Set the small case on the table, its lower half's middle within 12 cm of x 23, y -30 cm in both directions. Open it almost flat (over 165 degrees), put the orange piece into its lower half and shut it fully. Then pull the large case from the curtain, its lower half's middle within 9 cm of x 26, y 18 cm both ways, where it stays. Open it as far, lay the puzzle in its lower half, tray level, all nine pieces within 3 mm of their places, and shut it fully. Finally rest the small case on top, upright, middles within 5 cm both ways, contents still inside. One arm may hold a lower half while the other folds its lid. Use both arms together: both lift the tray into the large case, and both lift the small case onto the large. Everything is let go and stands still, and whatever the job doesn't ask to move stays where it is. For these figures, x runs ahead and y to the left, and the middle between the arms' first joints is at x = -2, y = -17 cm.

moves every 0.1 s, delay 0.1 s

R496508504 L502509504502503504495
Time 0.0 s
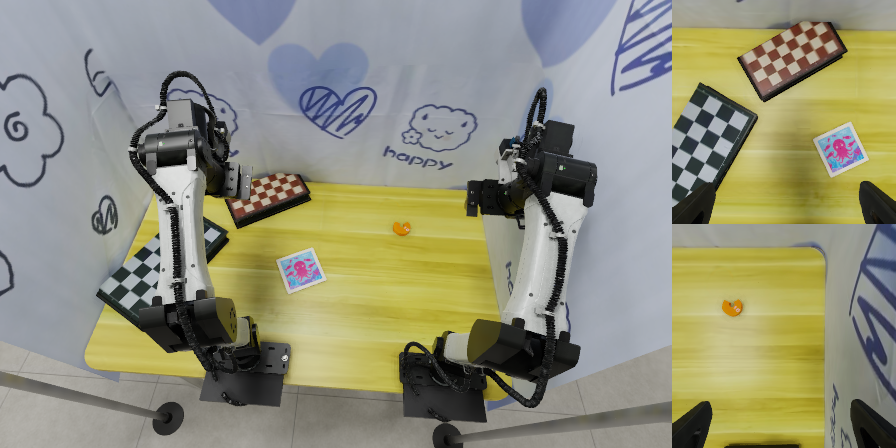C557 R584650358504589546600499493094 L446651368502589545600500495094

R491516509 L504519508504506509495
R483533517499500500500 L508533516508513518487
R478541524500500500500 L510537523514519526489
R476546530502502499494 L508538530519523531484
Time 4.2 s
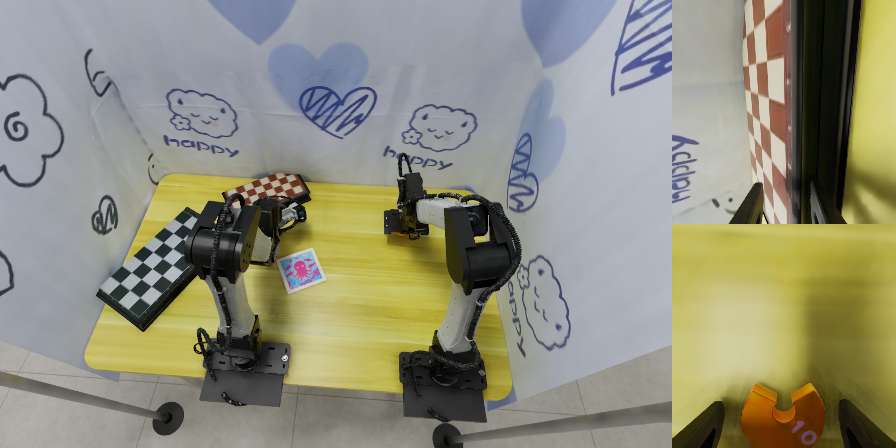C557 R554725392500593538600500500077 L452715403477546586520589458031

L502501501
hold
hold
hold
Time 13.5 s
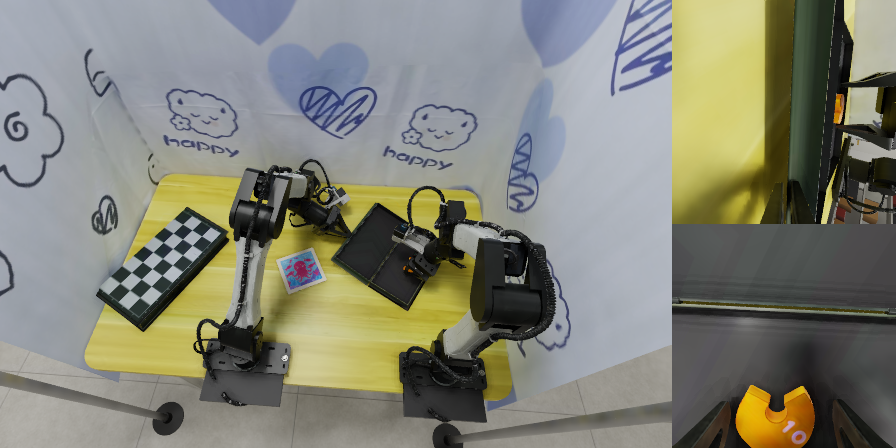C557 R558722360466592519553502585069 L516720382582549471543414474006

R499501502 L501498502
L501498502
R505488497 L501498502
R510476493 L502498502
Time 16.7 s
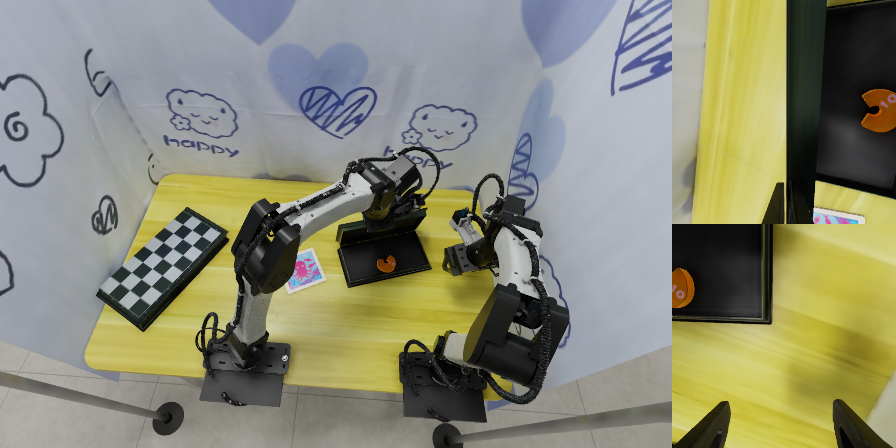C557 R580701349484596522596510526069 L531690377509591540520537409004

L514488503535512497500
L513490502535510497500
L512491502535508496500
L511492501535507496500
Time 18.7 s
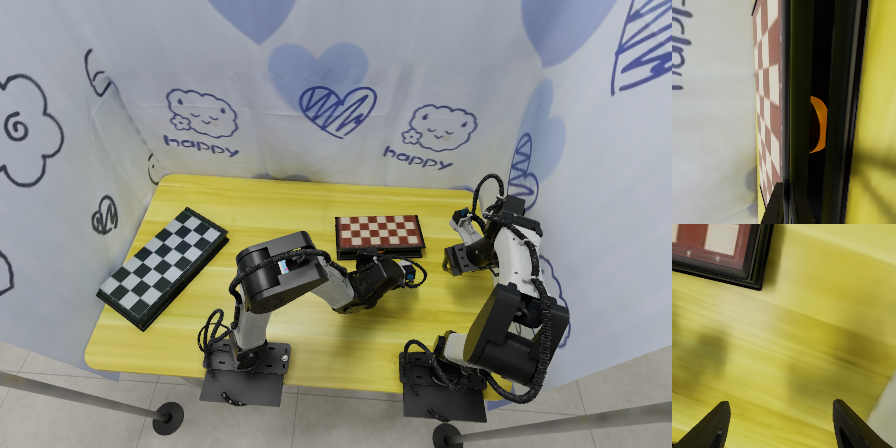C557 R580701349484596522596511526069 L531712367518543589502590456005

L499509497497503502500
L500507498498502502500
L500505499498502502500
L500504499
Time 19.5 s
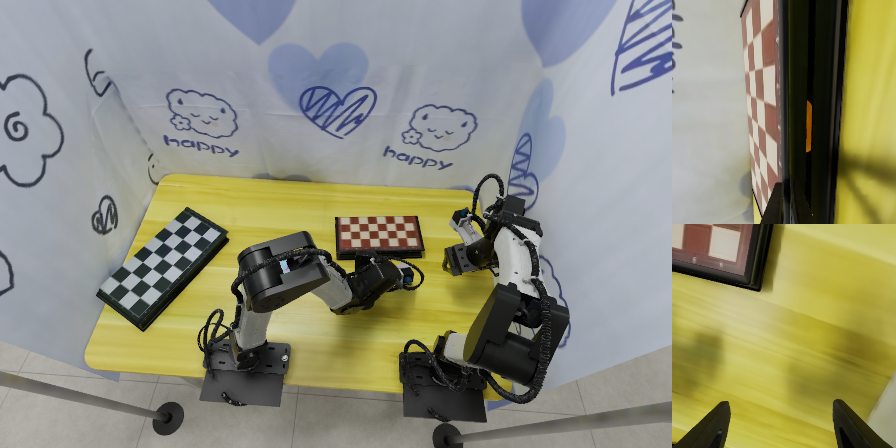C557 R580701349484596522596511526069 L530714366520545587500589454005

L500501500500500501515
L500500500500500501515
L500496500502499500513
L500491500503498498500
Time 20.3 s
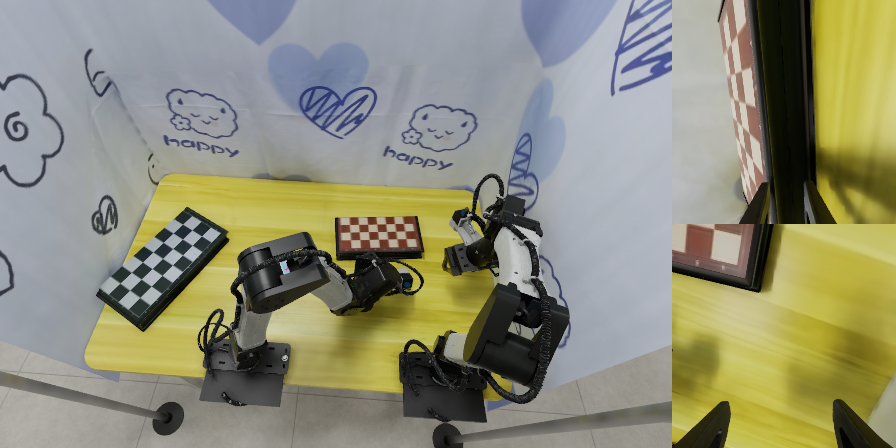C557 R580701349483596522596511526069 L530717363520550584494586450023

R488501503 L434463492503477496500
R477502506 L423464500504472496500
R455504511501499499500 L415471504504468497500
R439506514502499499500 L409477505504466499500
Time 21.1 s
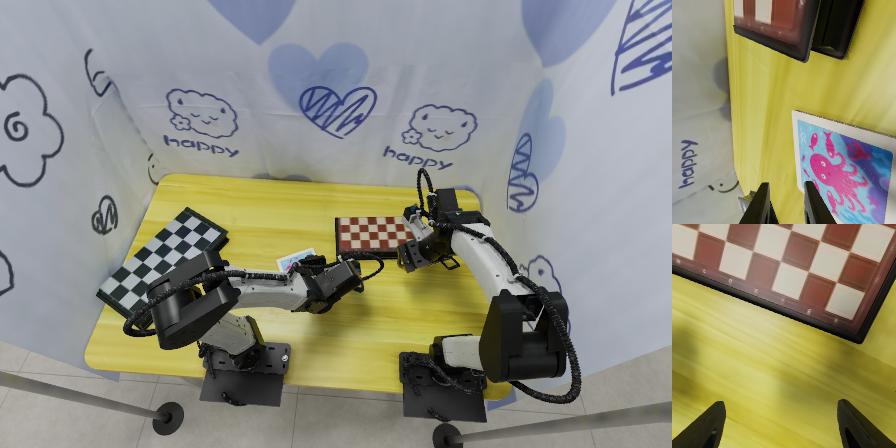C557 R550703353479596520592512538076 L485710357480559579516581444024

R436510527506509495506 L410479505506467503500
R434503534509509496500 L412480505506469504500
R430497539512508497506 L415481505505471505500
R428497539512507498500 L418482505503474505500
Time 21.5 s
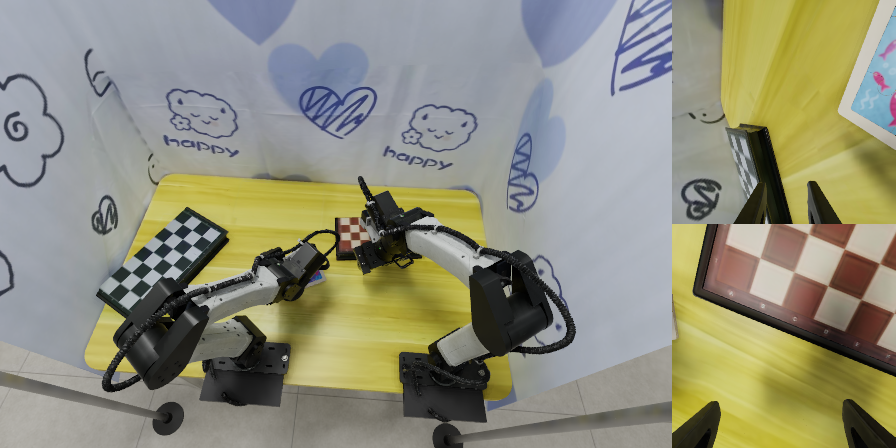C557 R526709356482597518591509539083 L455708356452559564535580452027

R428500536511507498505 L424483507503478505500
R428501534510506497500 L428482511504480505500
R429502532510506497505 L440481515506486505500
R430503531510505497500 L448479519507490505500
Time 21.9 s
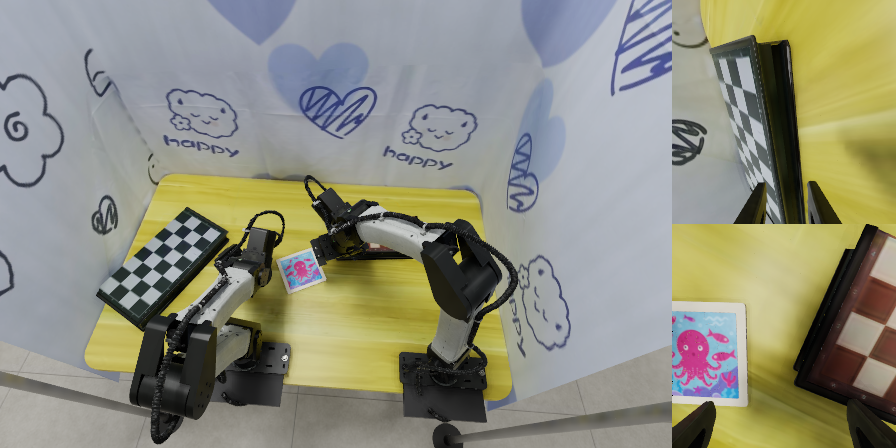C557 R500711363483596523591506540090 L428708353433561541546579459027

R441504526509505497500 L462480521508495505500
R451506521507504496500 L471479521509497505500
R470507514505504495500 L484477521511499505500
R482508509504504494500 L490475520512500505500
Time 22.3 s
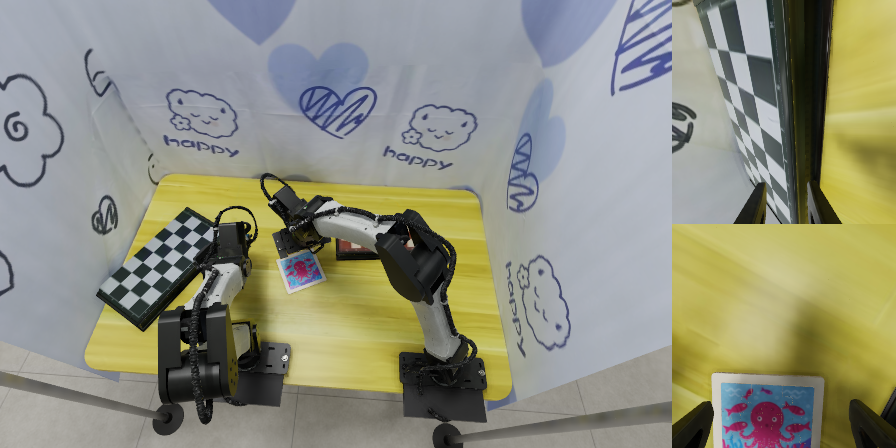C557 R478714370481594529591506541092 L416709353429563532549577459027

R496507504503504494500 L494474519513499505500
R502504502503503494500 L494475517513498505500
R504502501503503494500 L493475515512498505500
R504500502504503495500 L493475514512498505500
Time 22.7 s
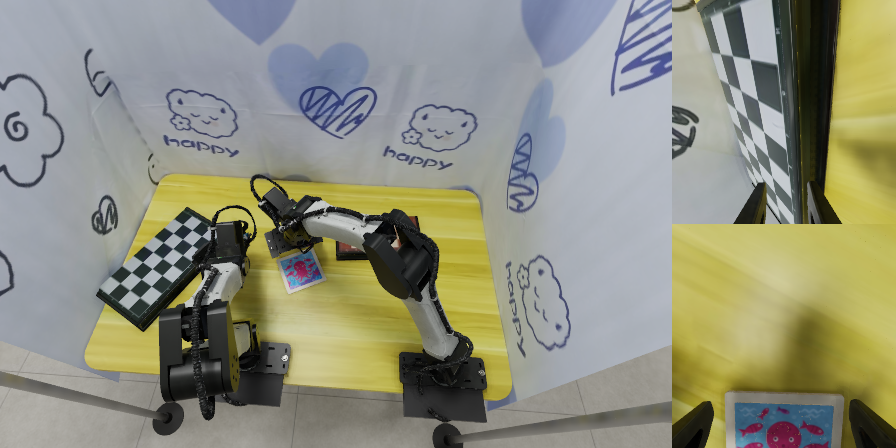C557 R474716371482594529592505540092 L416709354430562534549577459027

R503500502504502495500 L494477513511497505500
R503501502503502495500 L494479510510497504500
R502501501503502496500 L495482507507497504500
R502501501502501497500 L496487505505498503500
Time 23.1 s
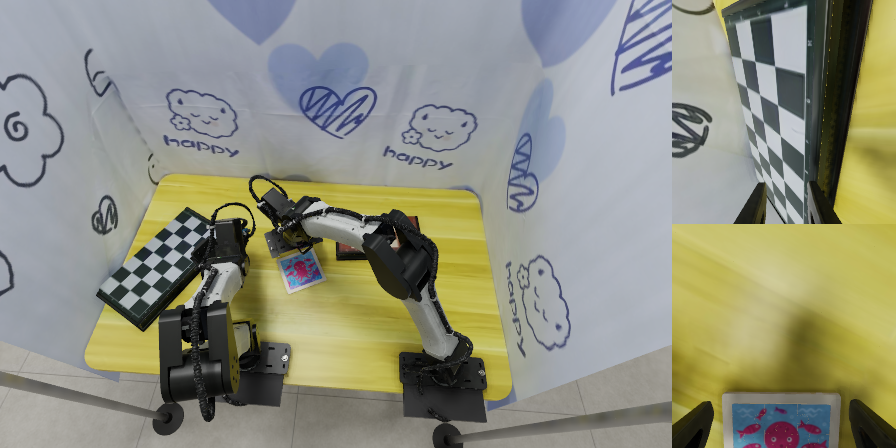C557 R474715372485594531592502539092 L415705356428558538547581464027

R503501501 L498493502503499502500
R502501501
hold
L501503499
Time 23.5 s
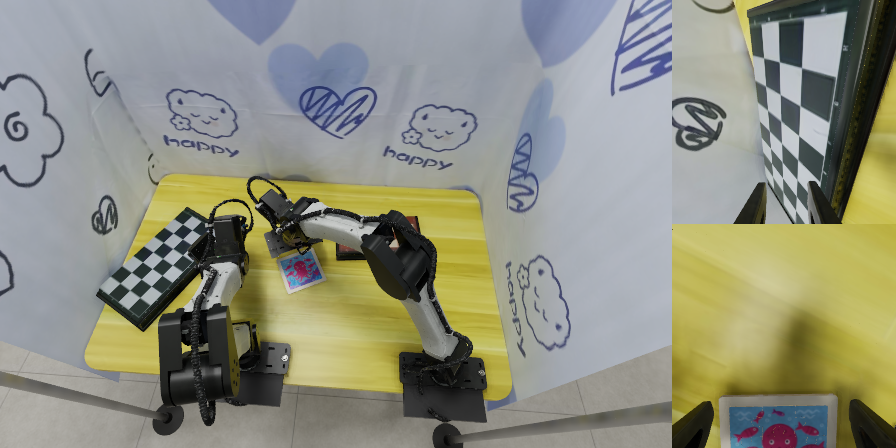C557 R475715372487594533593500538092 L414702358426555539545584469027

L501503499
L501503499
L500503498
L500503498
L501503499
L501503499
L501503499
R498509503500500500495 L500503498
R495518507499500500495 L501503499
R495525506499500500490 L501503499
R494525506500500501490 L501503499
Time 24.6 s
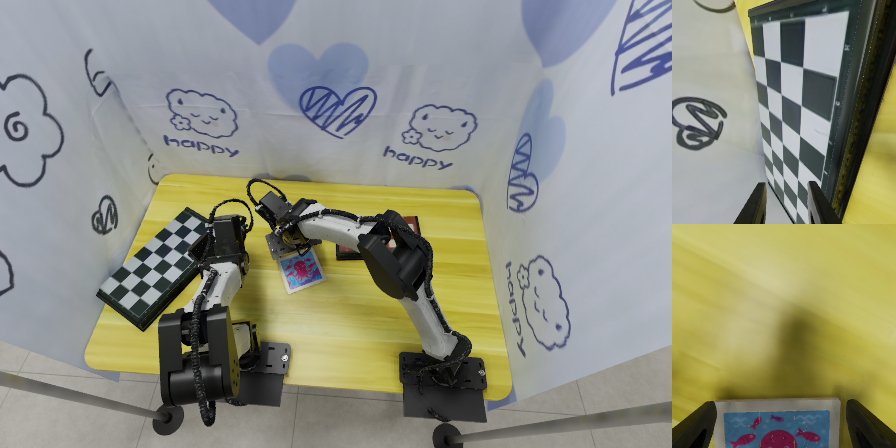C557 R475719372489594531593498538086 L414702358426554539545584469027

R493513505502500503490 L500503498
R493504505503500504495 L500503498
R495501503502500504500 L501502499
R497502502502500503500
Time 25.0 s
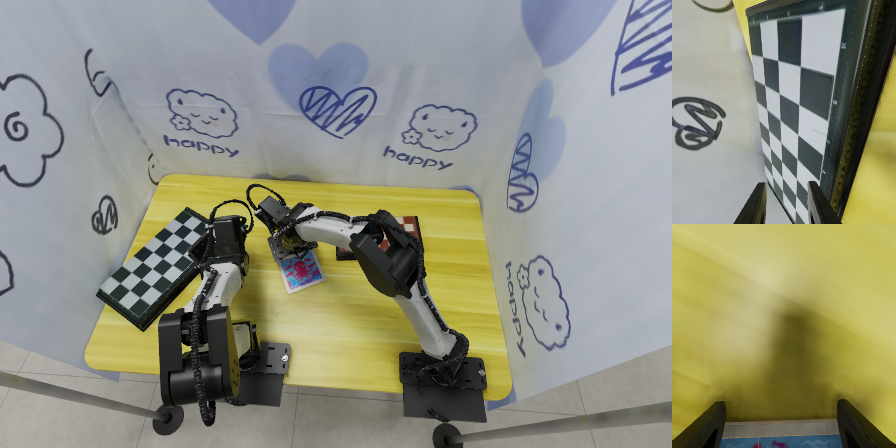C557 R474724373489594531593498538075 L414703357426555539545584468027

R498502501
R499503501
R499502500
hold
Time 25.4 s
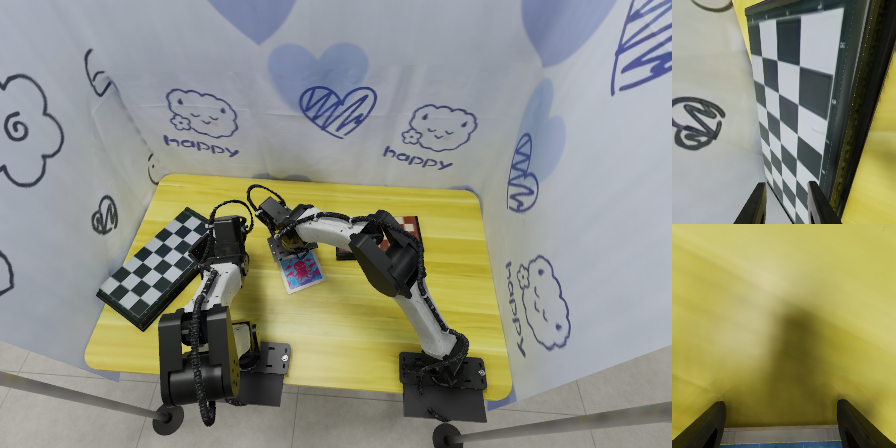C557 R473725373488594532593499538075 L414703357426555539545583468027

hold
hold
R501499499
R502498499
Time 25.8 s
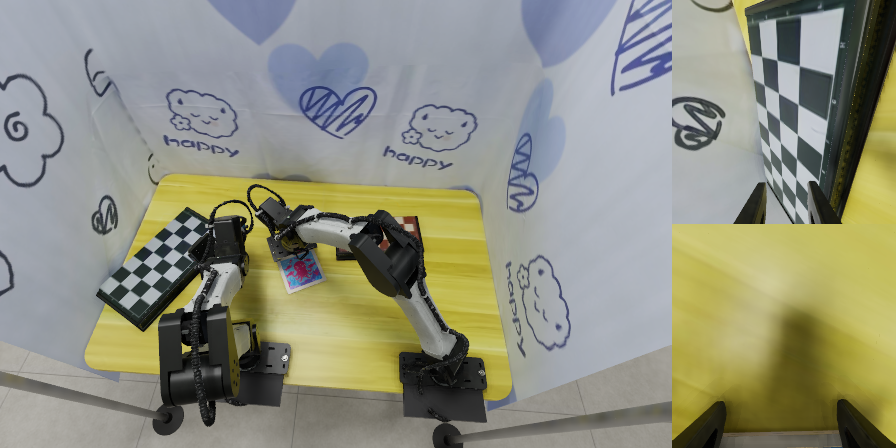C557 R473725373487594533593500538075 L414703357426555539545583468027

R502498498
R501499498
R502503495
R503507493
R501505489500498501500
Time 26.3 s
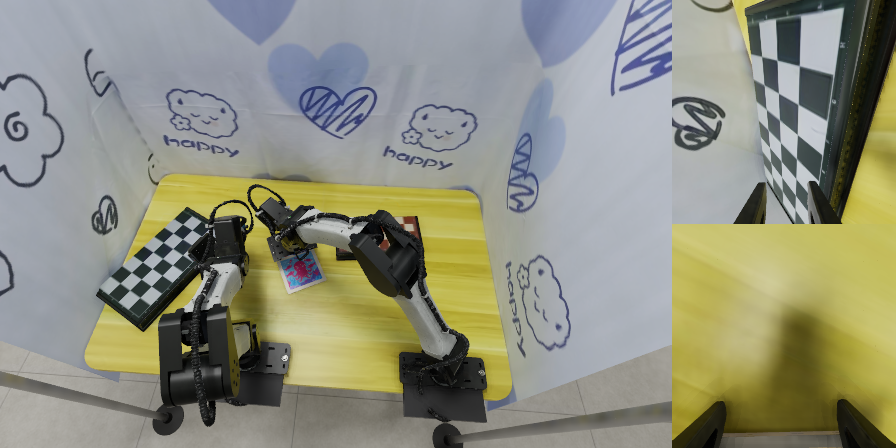C557 R473725373486593533593500538075 L414703357426555539545583468027

R498503486501497502500
R497504480500492501500
R496504475498487501500
R499504471497481500500
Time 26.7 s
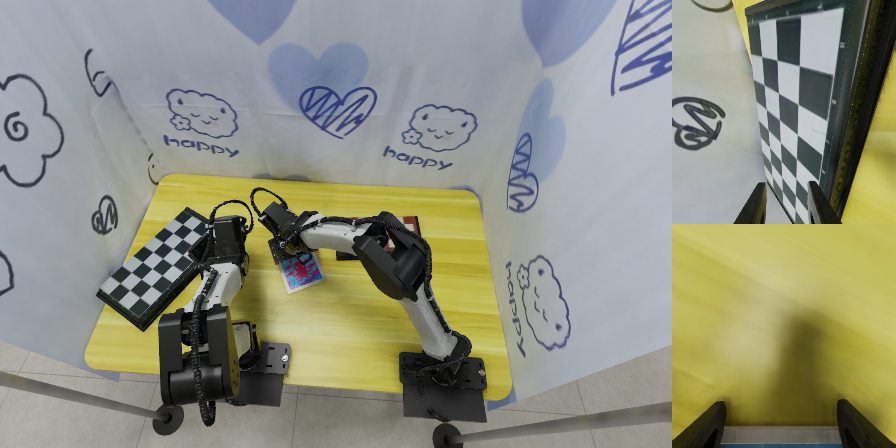C557 R473725372483591537592502540075 L414703357426555539545583468027

R501503468497477500500
R505503465497474500500
R507504465497473499500
R509504466497473499500
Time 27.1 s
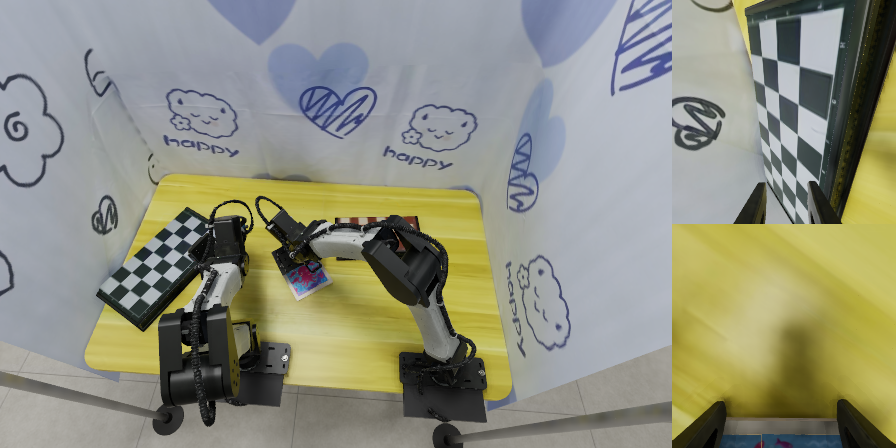C557 R476725365476591534584502555075 L414703357426555539545583468027

R510504468497473499500
R513504468497473498500
R515504470497473498500
R517504470497472498500
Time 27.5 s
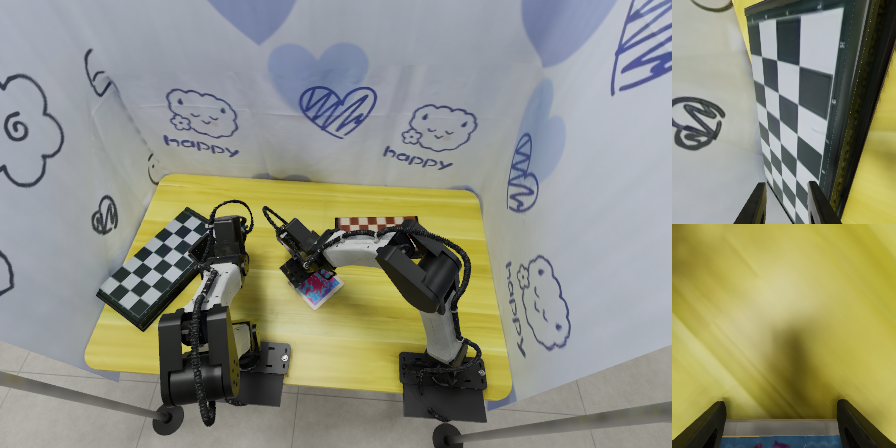C557 R480725357470591528569501572075 L414703357426555539545583468027

R520505471497472498500
R524505472497473497500
R526506473497473497500
R529506472496474496500
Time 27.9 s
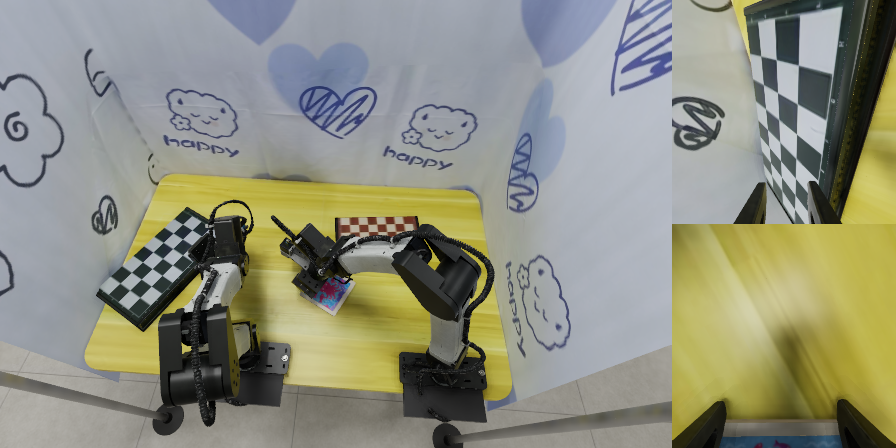C557 R486725350464591520550501587075 L414703357426555539545583468027

R532507472496475496500
R535507474496479496500
R538507475496482495500
R534507481496488494500 L506500496501499501500
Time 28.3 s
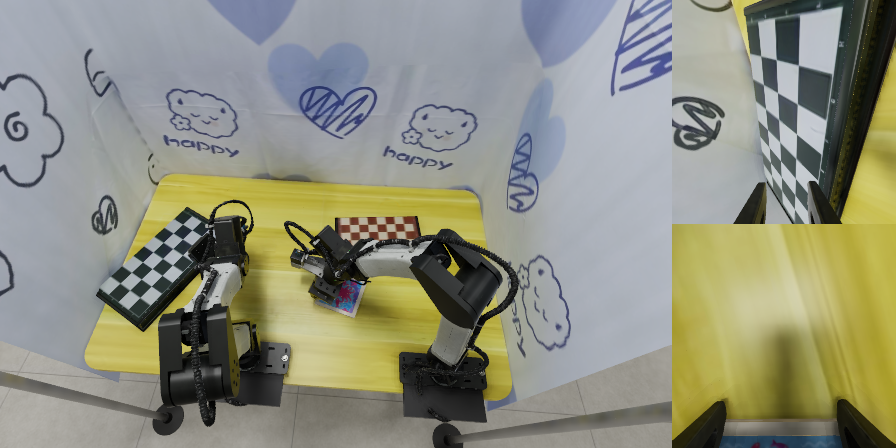C557 R495725345461591513533501594075 L414703357426555539545583468027

R530508485497494493500 L513500492503498503500
R522508488496496494500 L517505488504496506500
R517508489496497494500 L515512482505493509500
R504502494496497494500 L504517482502492509500
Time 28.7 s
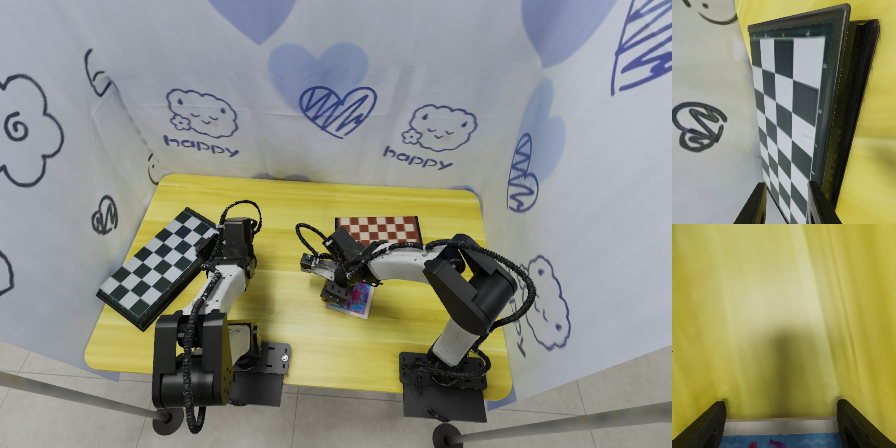C557 R500725343460591512528500596075 L420703358426553542544585471027

R494496498496498494500 L494515487501492507500
R491481500496498494500 L490505494503493506500
R487466504498498496500 L492498499505495505500
R492463503 L494496499505496504500
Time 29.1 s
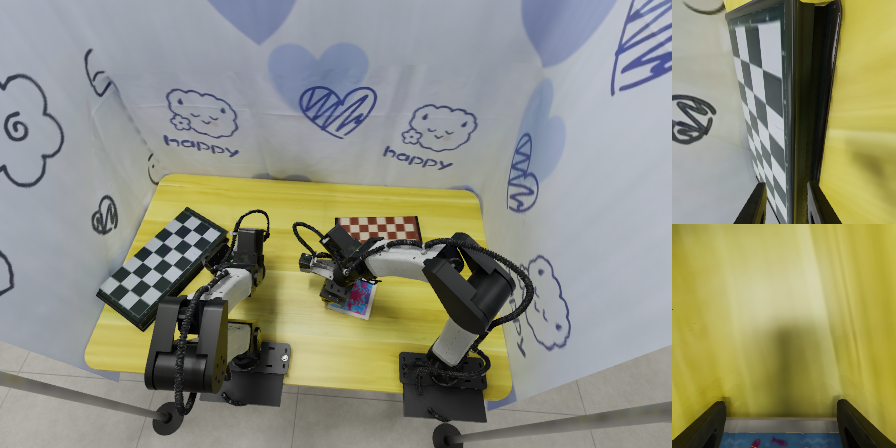C557 R499722343464593509527501596075 L421709355423551539542586470027

R500468499 L494497497503497504500
R504477497 L495499496502497504500
R502481499 L495499495501497504500
R498484503 L496499496500498503500
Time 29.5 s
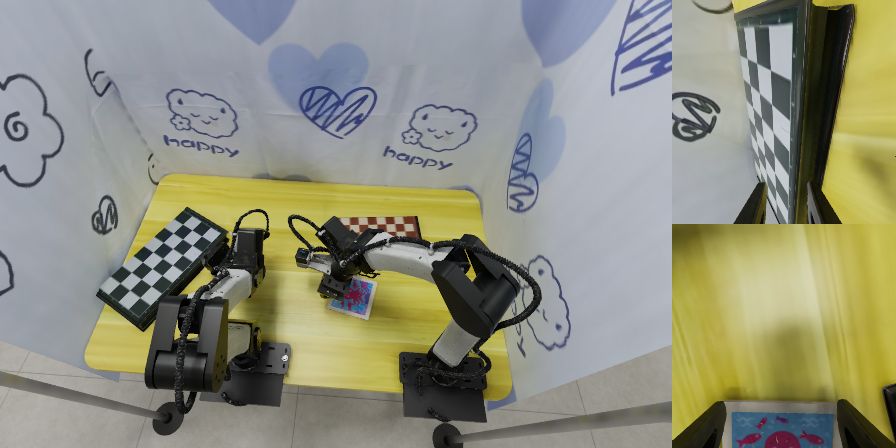C557 R500717342466594507527503596075 L420708355422549539541587473027

R495484505 L497499498
R494483507 L498500499
R494483507503500502500
R494486506503500502500
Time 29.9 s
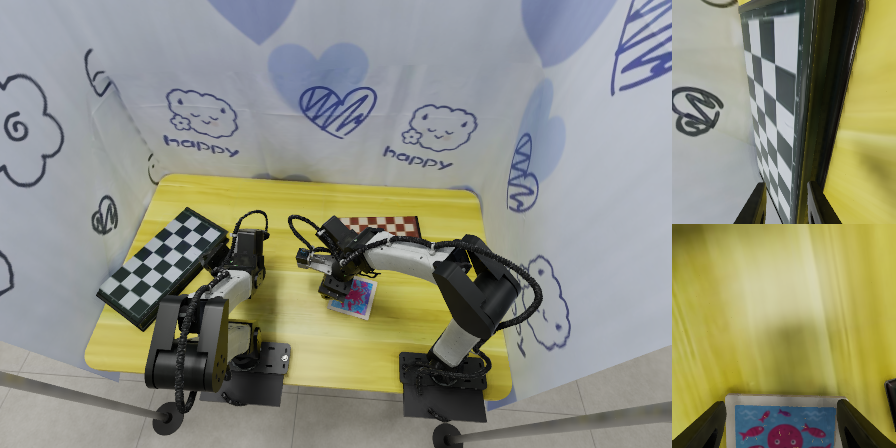C557 R500716342467594506527503596075 L420708354420547539540588475027

R497491503
R499497501
hold
hold
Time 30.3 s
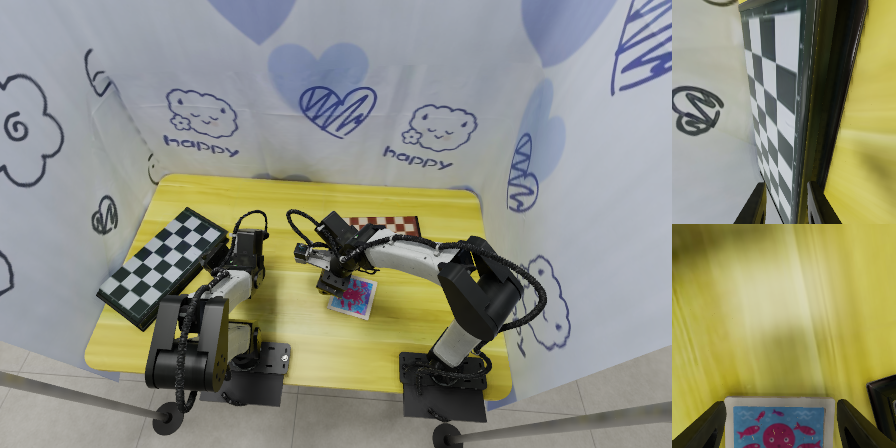C557 R499713343465593508527501596075 L420708354420546538539588475027

hold
hold
L498505509503503499500
L495509519506505498500
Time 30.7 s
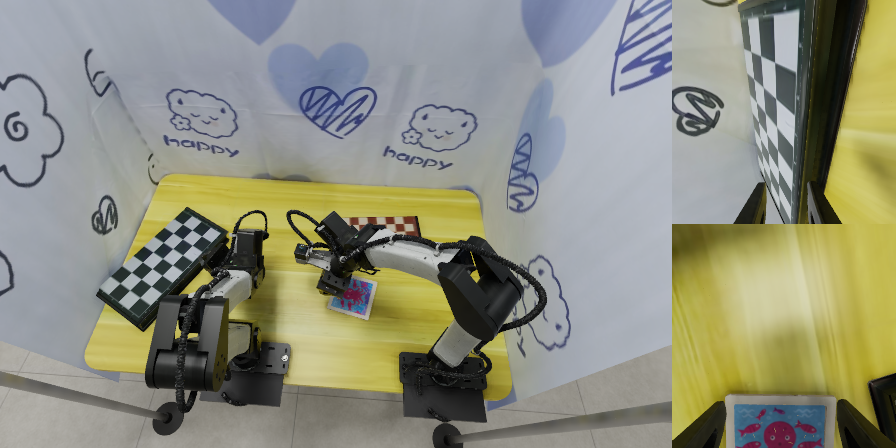C557 R499713343466594508527502596075 L419708354420546538539588474027

L490512522505506498500
L489508527506507498500
L488503522505504499500
L488503515503501499500
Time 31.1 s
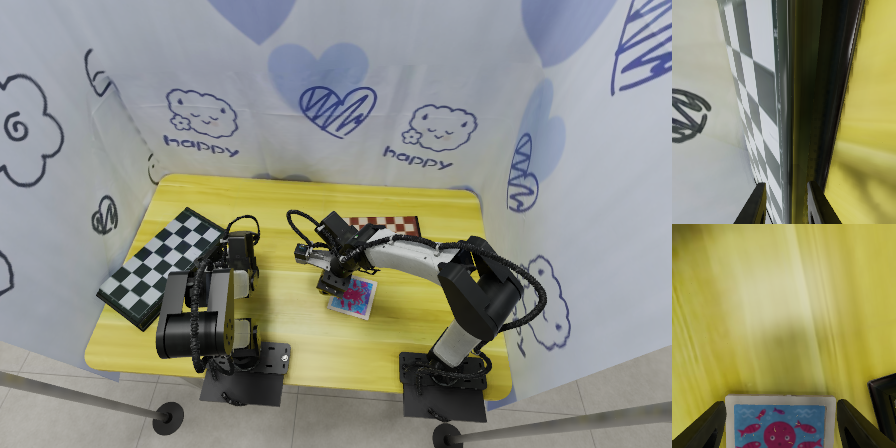C557 R499713343466594508527502596075 L414714355420547536539588472027

L494500511503501499500
L499498511504502498500
L503495512505504498500
L504496511504504498500
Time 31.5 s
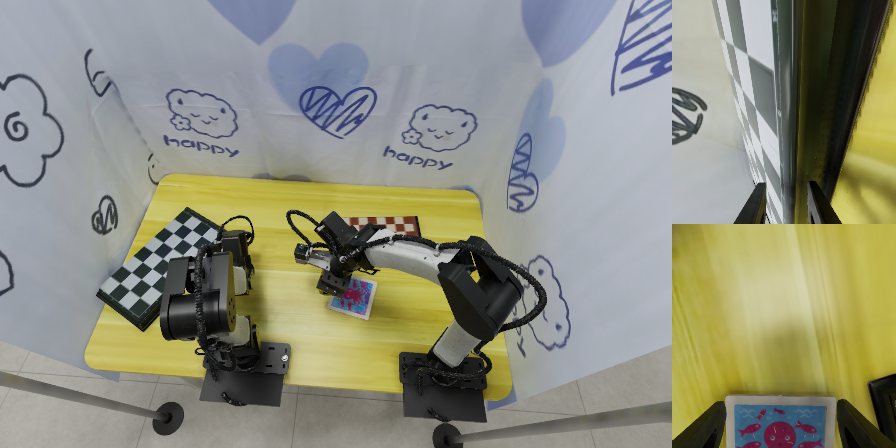C557 R499713343466594508527502596075 L411715356419547535539588472027

L503497510503503498500
L503497509503503498500
L503497509503502498500
L502497507503502499500
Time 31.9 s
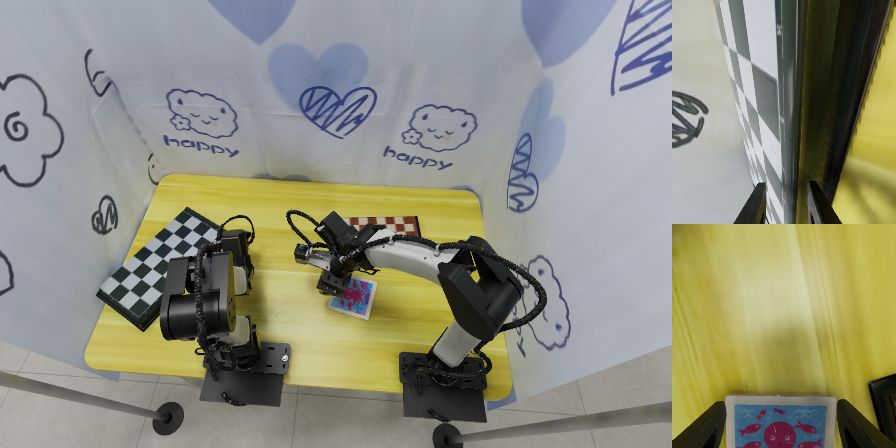C557 R499713343466594508527502596075 L411715357420547536539588472027

L501496506
L501496505
L500497503
L500497503
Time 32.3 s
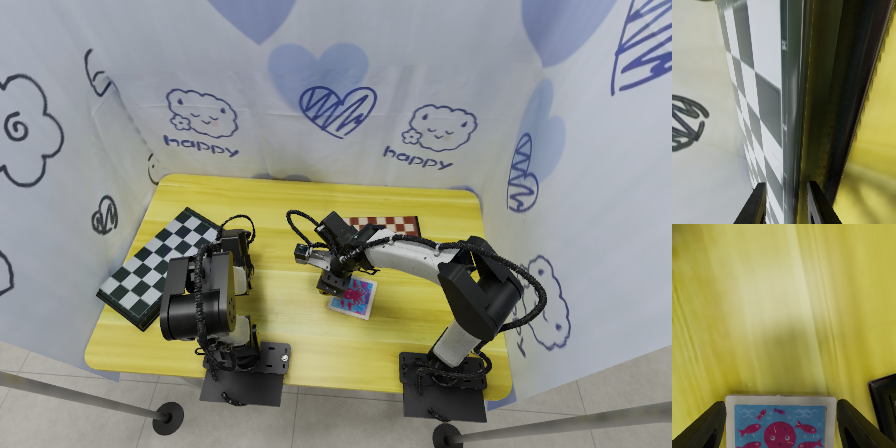C557 R499713343466594508527502596075 L412715358420547538539588473027

L500497503
L500498502
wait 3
L500500500500500500495
L500500500500500500495
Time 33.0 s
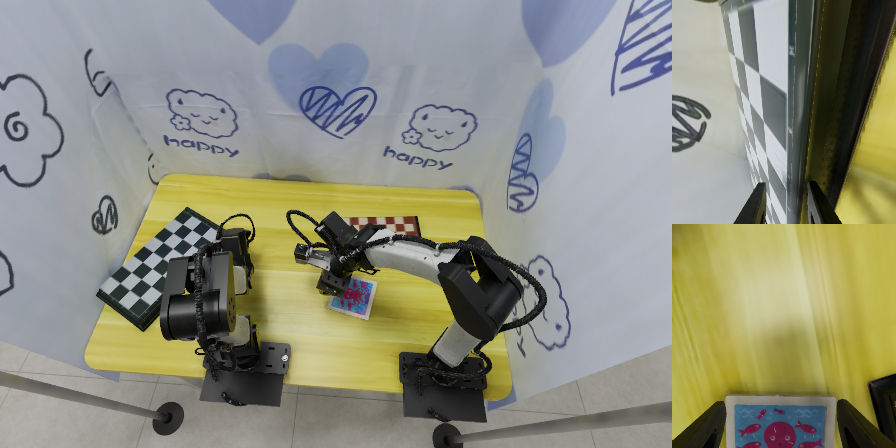C557 R499713343466594508527502596075 L412714358420547538539588474027

L500499500500500500490
L500499500500499500490
L499499500500499500490
L499499500500499500492
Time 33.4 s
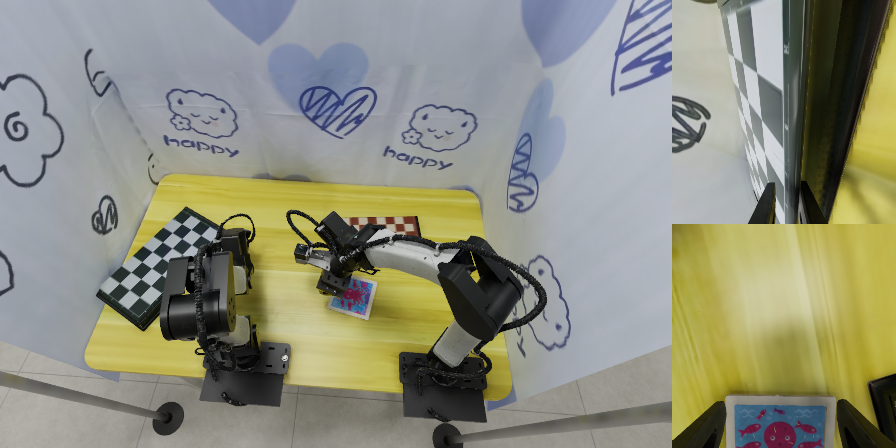C557 R499713343466594508527502596075 L412714358421547539539588474014

L499499499500499500494
L500499500500499500495
L499499499500499500495
L499499499500499500495
